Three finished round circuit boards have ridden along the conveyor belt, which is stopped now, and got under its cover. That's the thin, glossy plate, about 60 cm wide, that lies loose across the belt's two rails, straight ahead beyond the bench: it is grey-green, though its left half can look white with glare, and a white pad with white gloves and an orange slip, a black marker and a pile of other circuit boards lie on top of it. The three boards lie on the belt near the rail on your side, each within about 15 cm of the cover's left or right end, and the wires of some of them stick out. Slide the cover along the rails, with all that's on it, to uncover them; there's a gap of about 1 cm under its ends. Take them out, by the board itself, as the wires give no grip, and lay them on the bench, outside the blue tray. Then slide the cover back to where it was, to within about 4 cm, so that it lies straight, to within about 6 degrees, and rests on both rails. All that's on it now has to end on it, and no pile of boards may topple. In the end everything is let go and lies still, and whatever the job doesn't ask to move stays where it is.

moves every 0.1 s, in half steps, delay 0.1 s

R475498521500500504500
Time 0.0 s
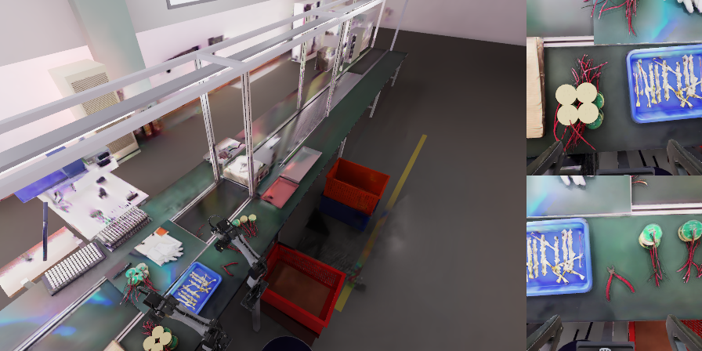C542 R434851471462590523556502583093 L369850374463588528557498582093

R453498542501502509500
R414498573504502517495
R386494593506502525495
R371494606508502531494
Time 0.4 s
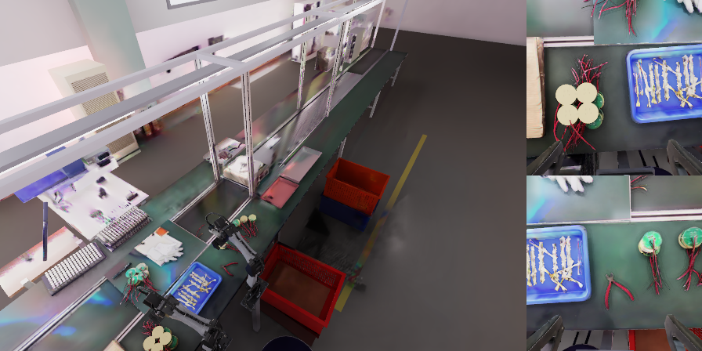C542 R425854480460589523557504582089 L369850374463588528557498582093

R362494611508504535500
R360498612506502536495
R358500612507502538500
R359508611507502538494
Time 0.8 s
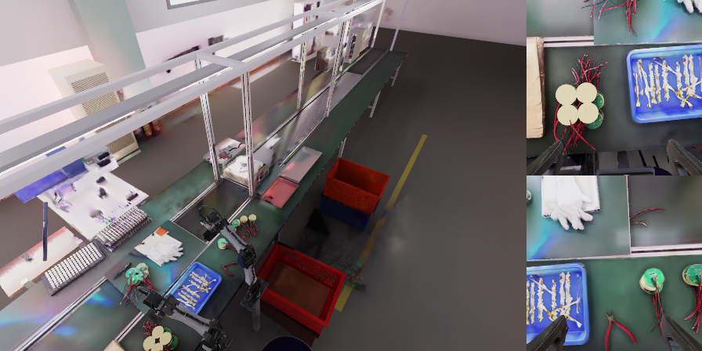C542 R405858498450583525557509582083 L369850374463588528557498582093

R360514608507500538500
R363524608509500540494
R363530606509500540500
R366538602509498540495
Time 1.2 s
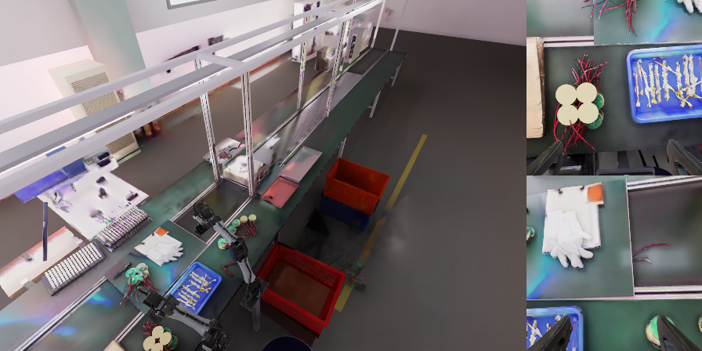C542 R385867514440575527556515581075 L369850374463588528557498582093

R367542601510498541500
R372550598510496541494
R375560591508496542495
R381570585509494544493
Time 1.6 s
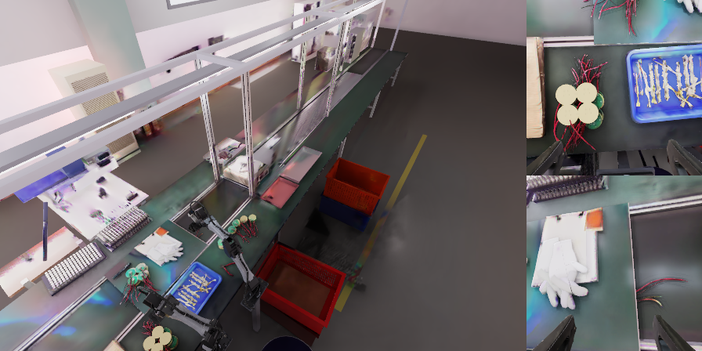C542 R367881529429565528553522582068 L369850374463588528557498582093

R387578576509492544495
R400586566511492543494
R409586558511492543500
R431570541508492535500
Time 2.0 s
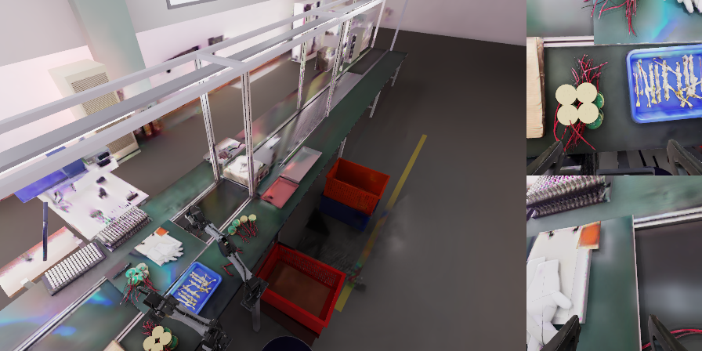C542 R352902540420553527547528583060 L369850374463588528557498582093

R449552528507492529500
R471536514504494521500
R481528507501496513500
R489524505501498509500
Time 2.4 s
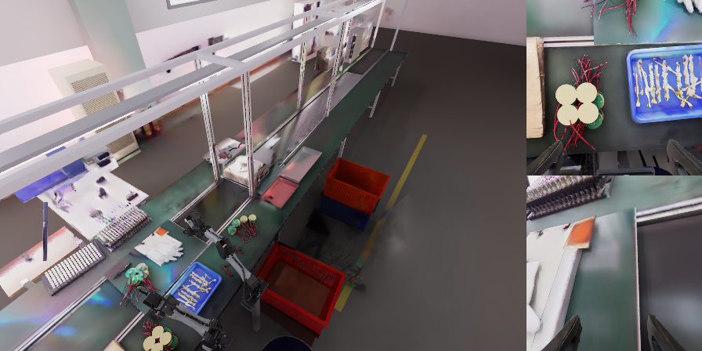C542 R347913542415546526543532584060 L369850374463588528557498582093

R494534502498498504500
R497536499
R497532499497498502500
R497530499
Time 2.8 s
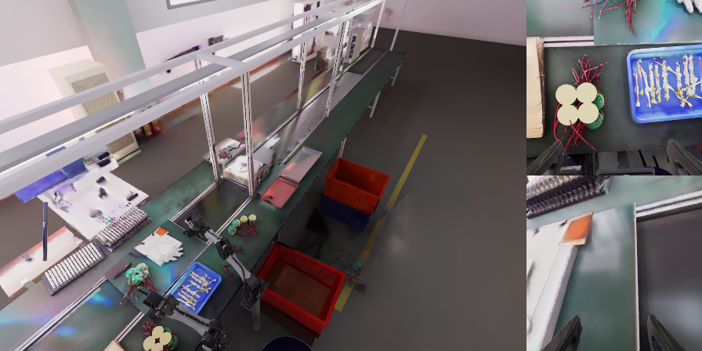C542 R347917542415547525543532584060 L369850374463588528557498582093

R499534498497498502500
R499534498496498500500
R500536496
R500536496
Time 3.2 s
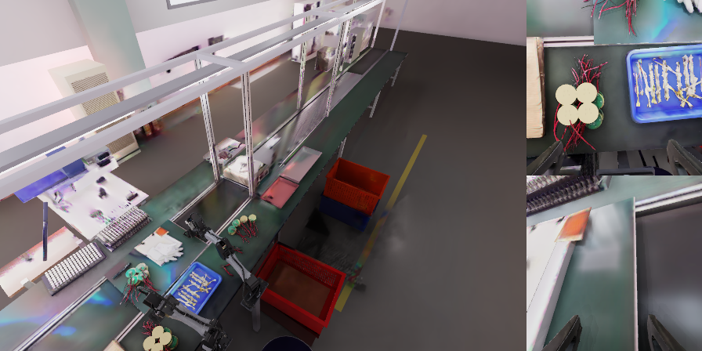C542 R347921542416548525543533584060 L369850374463588528557498582093

R500532496496498500500
R501526497
R501526497
R501522497
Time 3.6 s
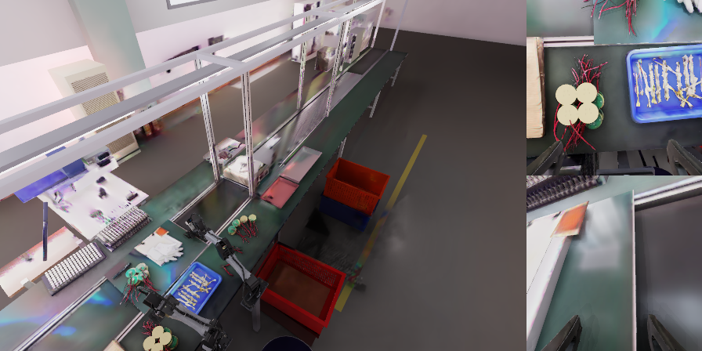C542 R347922542416548525544533584060 L369850374463588528557498582093

R501518497
R499518498
R499518498
R499516498
R502510499
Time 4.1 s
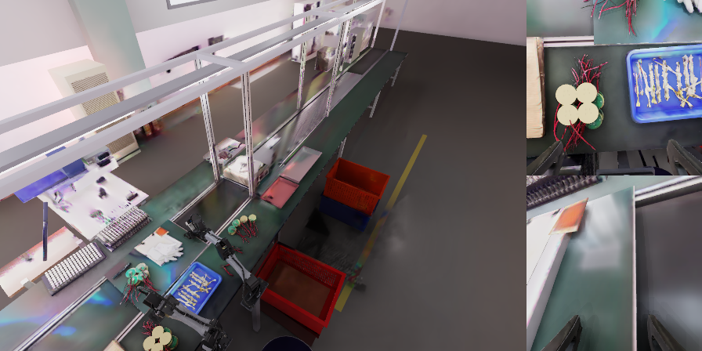C542 R347923542415548524543534584060 L369850374463588528557498582093

R502510499
R502510499
R502510499
R502510499
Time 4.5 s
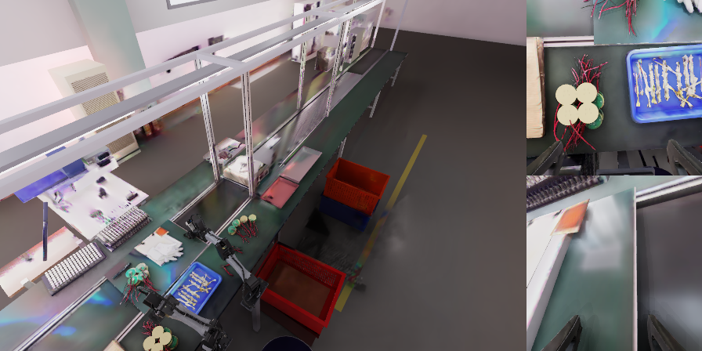C542 R347923542415547524542534584060 L369850374463588528557498582093

R504510500
R503510498
R503510498
R503510498
R503510498
R503510498
R503510498
R503510498
R503510498
R503510498
R503510498
R503510498
R503508498
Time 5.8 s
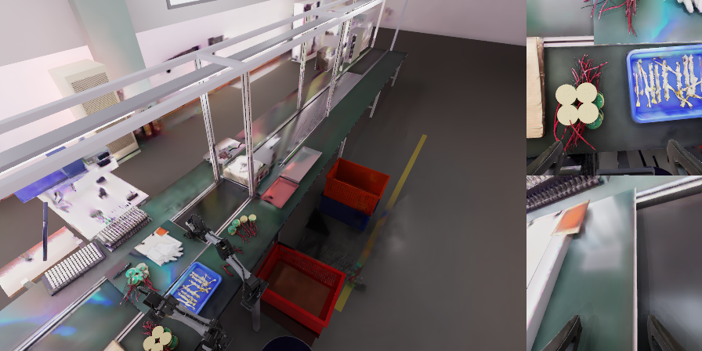C542 R346923542415547524542534584060 L369850374463588528557498582093

R497502495
R493494493499500498500
R484488482500498500500
R476484473499496503500
R462472455500488507500
R448462433499480510500
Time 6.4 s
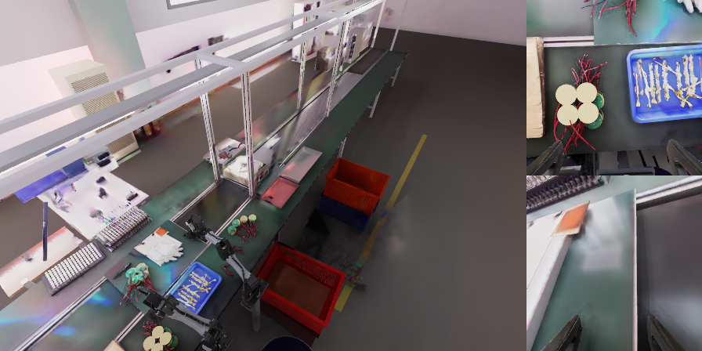C542 R346923542414546524542534584060 L369850374463588528557498582093

R423422402503466519500
R402382375508454528500
R389338350515444538500
R369294320521430548500
